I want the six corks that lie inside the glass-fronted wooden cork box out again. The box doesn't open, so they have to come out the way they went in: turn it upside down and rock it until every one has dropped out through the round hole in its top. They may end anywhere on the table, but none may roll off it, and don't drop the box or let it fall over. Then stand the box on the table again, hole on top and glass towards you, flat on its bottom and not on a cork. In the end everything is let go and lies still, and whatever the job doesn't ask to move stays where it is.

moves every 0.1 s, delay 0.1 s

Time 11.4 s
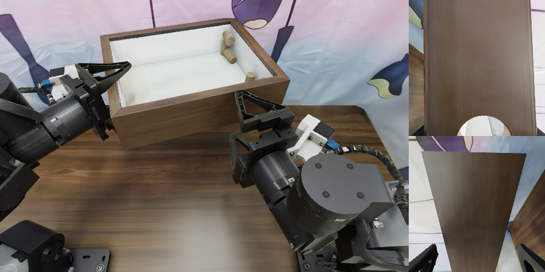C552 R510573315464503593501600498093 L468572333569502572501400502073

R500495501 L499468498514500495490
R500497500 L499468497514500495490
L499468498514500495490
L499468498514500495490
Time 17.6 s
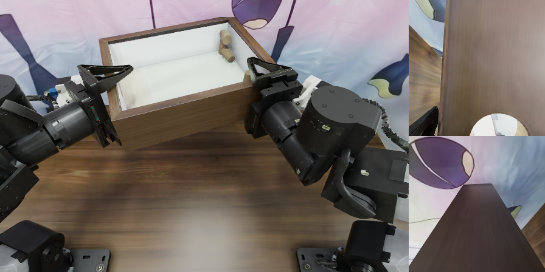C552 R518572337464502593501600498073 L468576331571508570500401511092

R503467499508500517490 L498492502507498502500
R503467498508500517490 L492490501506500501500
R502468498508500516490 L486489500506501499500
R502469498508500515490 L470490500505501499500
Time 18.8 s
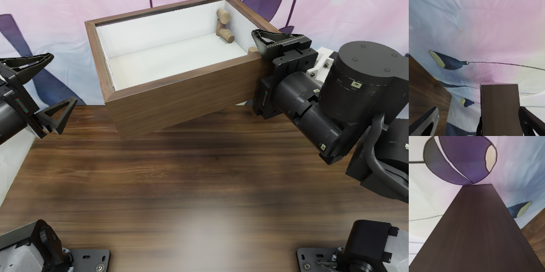C552 R517558337456506590506600497073 L434573337551503586500400504093

R469508507506473455490 L495491498
R464518506509471455490 L499491499
R464522503512469457490 L500491499
R464519497517468461490 L499491499
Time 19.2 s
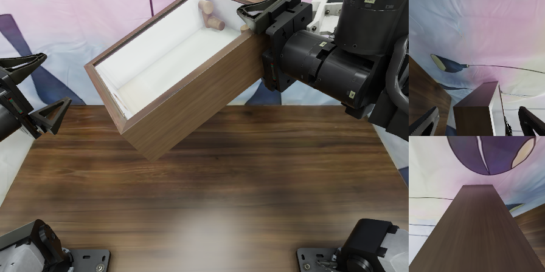C552 R513553340444521580539592503073 L433573337550503587500400503093

R465511493522467465490 L499491499
R465504488527466470490 L499492499
R465500486530466473490 L500493499
R466501483532467475490 L500494499
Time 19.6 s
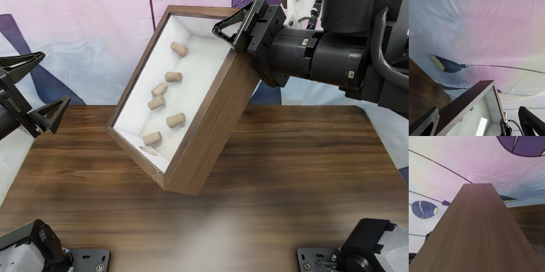C552 R506556337432531567561575527073 L432573337550502586499400502093

R466504481533467476490 L500495499
R467508478536468476490 L500496500
R466510473537468477490 L500496500
R468512468539469479490 L500496500
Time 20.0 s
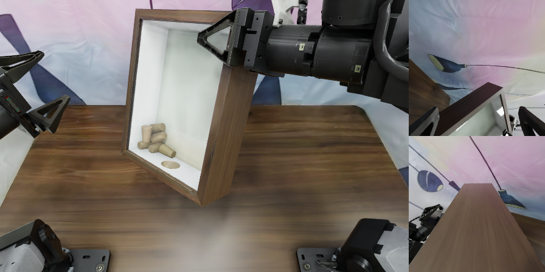C552 R501553332423529556562553558073 L432572337550501586499400502093

R471512466541470481490 L500497500
R476514467540474484490 L500498500
R481515469539477487490
R485515477533482490490
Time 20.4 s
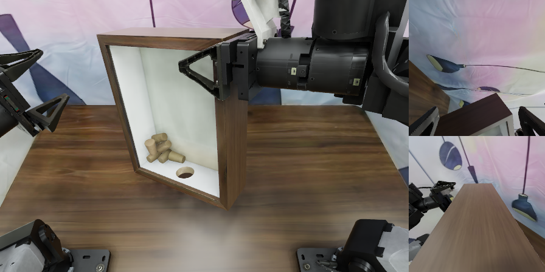C552 R494553322415528544551526582073 L432571337550501586499400501093

R487514484528486492490
R489513492522489494490
R490514497519492495490
R491513500517493496490
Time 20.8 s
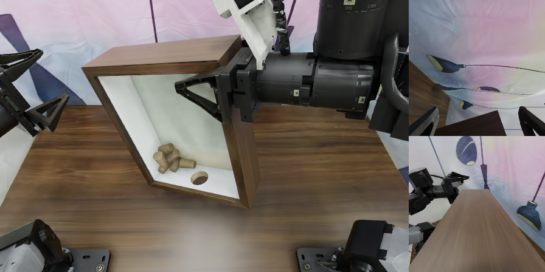C552 R493554316412526539543513589072 L432571337550501586499400501093

R491513501516494496490
R491513501515494496490
R491513501514494497490
R494507499516495501490
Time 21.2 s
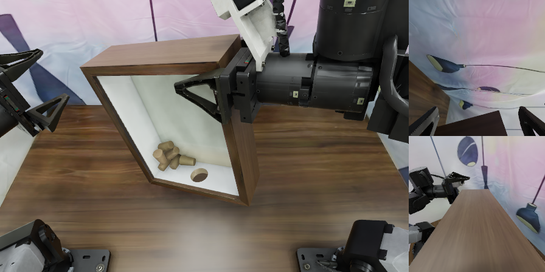C552 R493554316412526539543510590072 L432571337550501586499400501093

R497497498517495506490
R506482495523496516490
R513467492528497525490
R522461486533497534490
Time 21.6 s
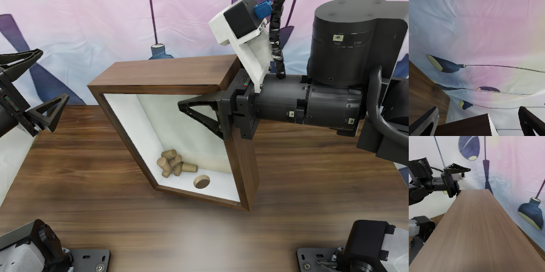C552 R494560314410523538541508591072 L432571337550501586499400501093

R529458484535499540490
R533461482536500542490
R536462479535501543490
R535466479534502541490
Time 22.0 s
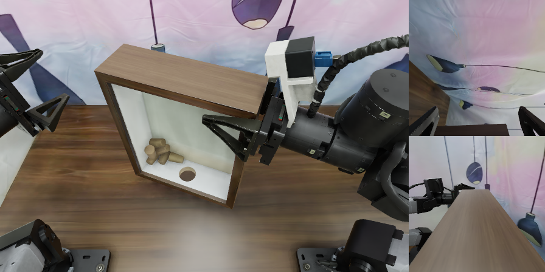C552 R501561310408491538538504592072 L432571337550501586499400501093

R536470479532503539490
R532475481529503533490
R527482485525504527490
R524482489522506521490
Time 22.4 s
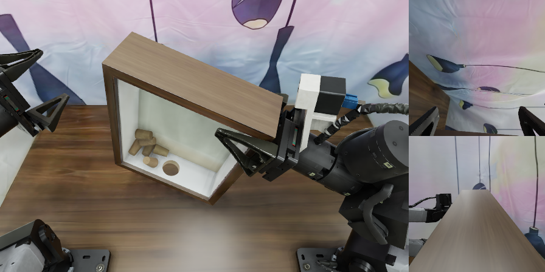C552 R505562306411467533534502594072 L432571337550501586499400501093

R521479491519507516490
R519472493517508514490
R518471495517508513490
R517476497515509511490
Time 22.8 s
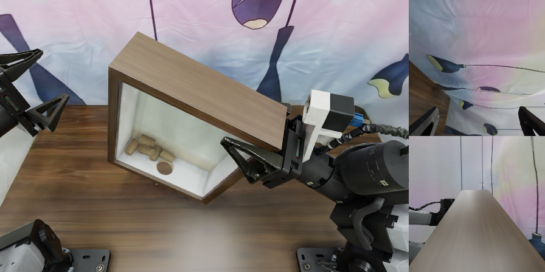C552 R507563304414458529532500595072 L432571337550501586500400501093

R514483500513509508490
R512487501511509506490
R511488501510508506490
R512485500510508507490
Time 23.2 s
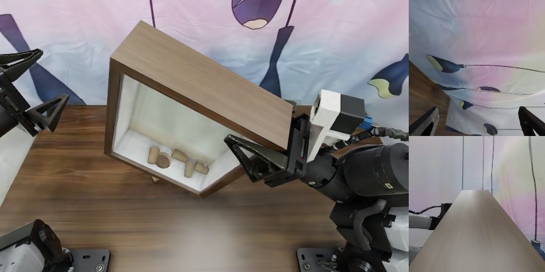C552 R508562304415455529534497594072 L432571337550501586500400501093

R512481497510506508490
R512476494510503509490
R512474491510501510490
R511474489509499510490
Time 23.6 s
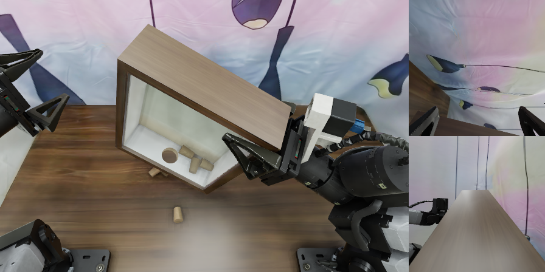C552 R508564307416457534540495592072 L432571337550501586500400501093

R510474488509498510490
R510474487509498510490
R510474488508498510490
R510475488508498510490
R510475488508498510490
R510475489508498510490
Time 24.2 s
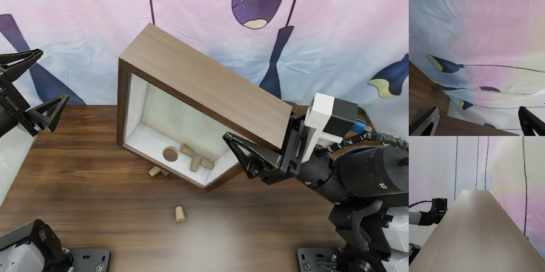C552 R508564307417457534540495591072 L432571337550501586500400501093

R510476489508498510490
R510475490508499510490
R510476490508499510490
R511475491508500510490
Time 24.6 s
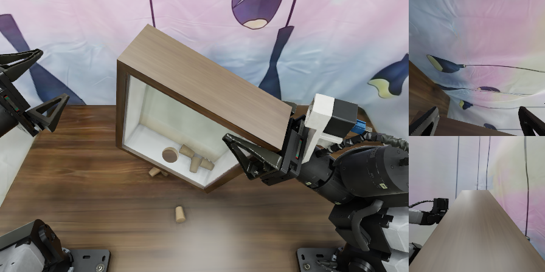C552 R508564306416457533539494592072 L432571337550501586500400501093

R511475491508500510490
R508477492507500509490
R504479495506499507490
R497477498503499500490
R491475501500499493490
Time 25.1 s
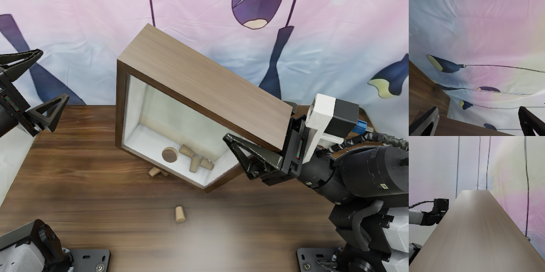C552 R508563306416457533539494592072 L432571337550501586500400501093

R483473503497499485490
R479476505496499480490
R472486509493499473490
R467499513490500468490
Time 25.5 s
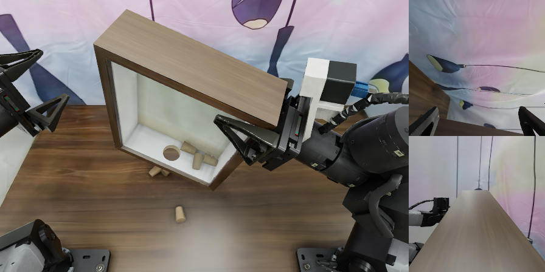C552 R504555308411470534537494593072 L432571337550501586500400501093

R465512515487501464490
R465521516486501463490
R472526516487502466490
R478525514490503471490
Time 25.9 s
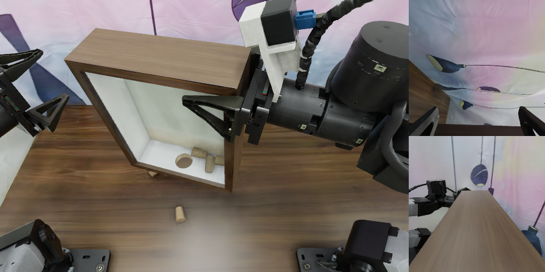C552 R492554313407510535535497594072 L432571337550501586500400501093

R485514510494502479490
R488503506498501487490
R492494503501499494490
R493490500503498499490
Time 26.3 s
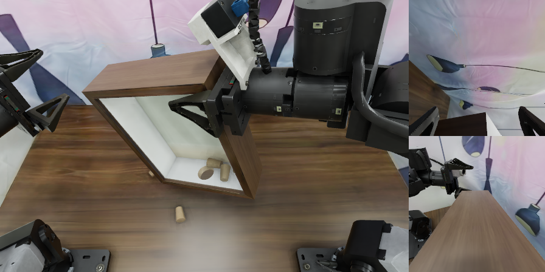C552 R490560316413531538539498592072 L432571337550501586500400501093

R493490499503497501490
R492491498503497502490
R492492498503496502490
R492491498503496502490
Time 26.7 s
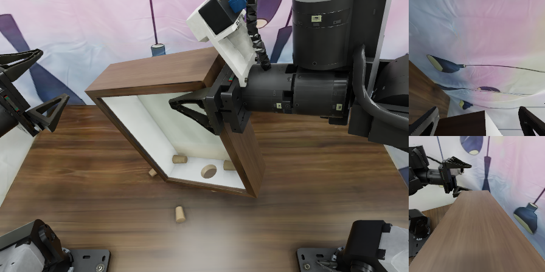C552 R490559316413532539540497592072 L432571337550501586500400501093

R492491498503497502490
R494491498503497503490
R495491497502497503490
R497492499502498503490
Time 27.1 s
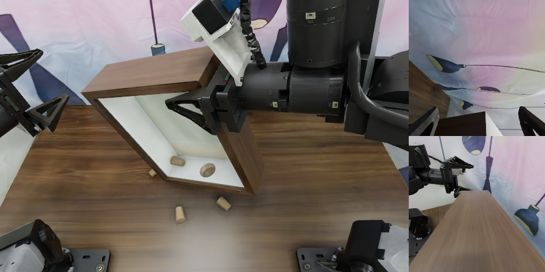C552 R489559316413532537538495592072 L432571337550501586500400501093

R498493500502499503490
R498493501502500503490
R498493502502500503490
R498493502502500503490
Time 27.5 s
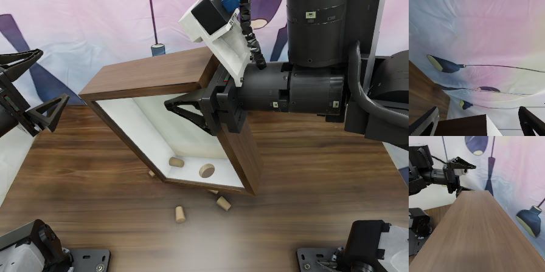C552 R488559315412532536536495593072 L432571337550501586500400501093

R498493502502500503490
R501489501504500508490
R503485500506500513490
R509479498509500520490
R516473494512500527490
R526467491515501534490
R531460489517501540490
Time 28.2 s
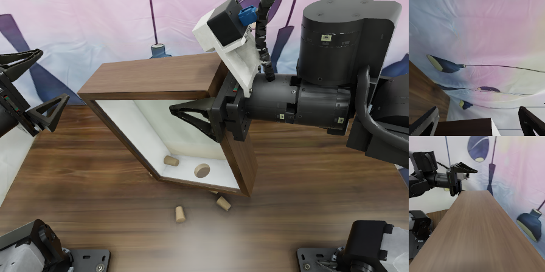C552 R491560314409522536536495593072 L432571337550501586500400501093

R536459486519500545490
R539457483521499548490
R540460481521499548490
R542461478521498547490
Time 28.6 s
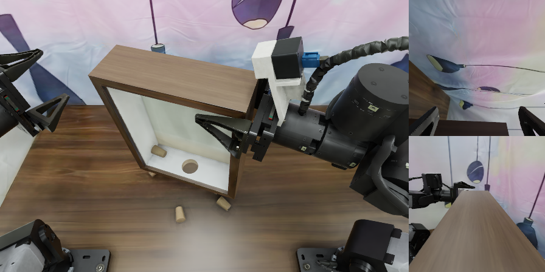C552 R499561311408493538538495592072 L432571337550501586500400501093

R541466478520498544490
R541472479518499541490
R535471482516500535490
R531471485513500529490
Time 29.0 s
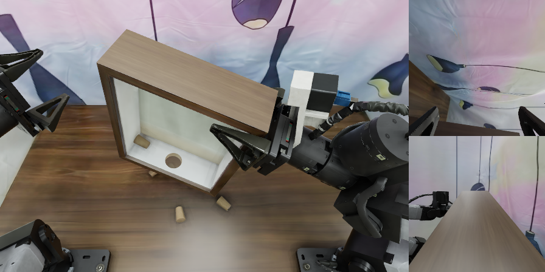C552 R504562308411468533536495593072 L432571337550501586500400501093

R528470487510501523490
R526468489508502520490
R524471491507503518490
R522478494505504515490
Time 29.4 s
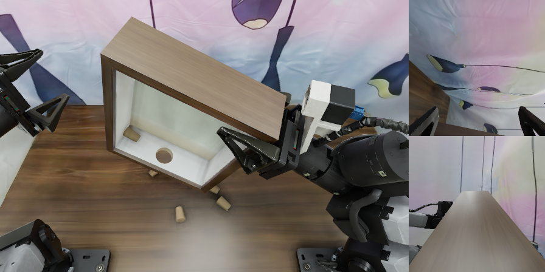C552 R506559306415456528534494594072 L432571337550501586500400501093

R519484497504504512490
R517487498503504510490
R515486498503504510490
R515482498504504510490
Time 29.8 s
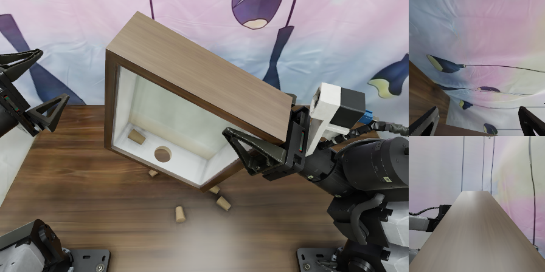C552 R507559306416454528534495594072 L432571337550501586500400501093

R514478496506503511490
R513476494507502510490
R511477491508500510490
R510477490508499509490
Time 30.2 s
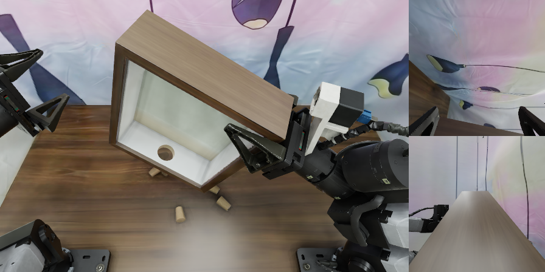C552 R508560307418454533538498592072 L432571337550501586500400501093

R510478489508499509490
R509478489508499508490
R509478489509499508490
R509479489508499508490
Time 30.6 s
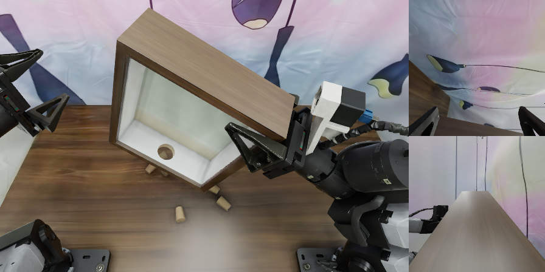C552 R509560307418453533538498592072 L432571337550501586500400501093

R509480490508499508490
R508480490508499508490
R509480494503499509490
R509481497499498510490
R508480505489498514490
R507480512481498517490
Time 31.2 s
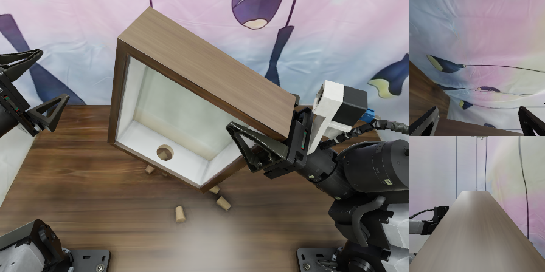C552 R509559307418453533537501593072 L432571337550501586500400501093

R507481523472500519490
R505482530466500521490
R505483534462502523490
R506484535461503526490
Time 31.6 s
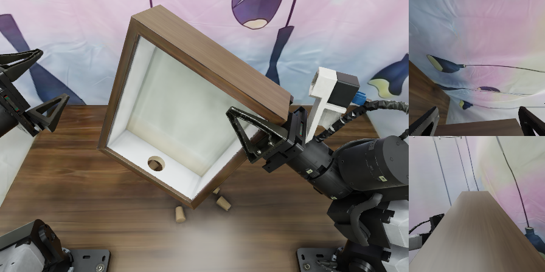C552 R509560313423457546536530588072 L432571337550501586500400501093

R507486534460504528490
R508488533461504530490
R510490531461506532490 L503500499
R511490529463507534490 L506500499500502500500
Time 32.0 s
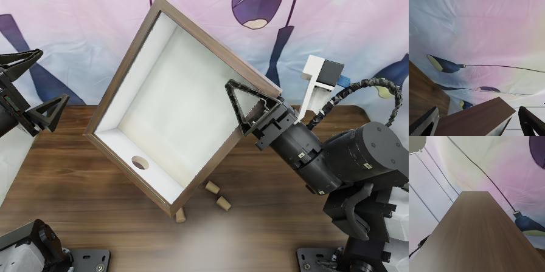C552 R510563323433468567536565567072 L432571337550501586500400501093

R513490526464509536490 L513500497500505500500
R514490523466510538490 L518501497500508500500
R516491520469513540490 L525501495500511500500
R517491518471515542490 L530501494500513500500
